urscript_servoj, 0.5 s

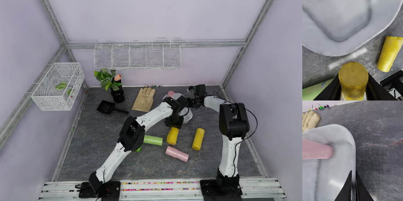R joints 5 124 86 -18 -16 4, 524 -211 49, 51 32 -80, 18 -95 -27, 4. L joints -50 141 132 -71 10 -29, 319 -107 75, -1 -24 -97, -36 -90 22, 42. Camera -124 51 872, 64 -1 -77, -1 -100 0
servoj([0.0903, 2.1715, 1.5096, -0.3208, -0.2730, 0.0717]) # right
rq_move(243) # right
servoj([-0.8701, 2.4572, 2.3109, -1.2355, 0.1701, -0.5011]) # left
rq_move(139) # left

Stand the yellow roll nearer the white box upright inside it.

servoj([0.0950, 2.1742, 1.5138, -0.3211, -0.2724, 0.0723]) # right
rq_move(255) # right
servoj([-0.8350, 2.2067, 2.0650, -0.7410, 0.0853, -0.3448]) # left
rq_move(255) # left
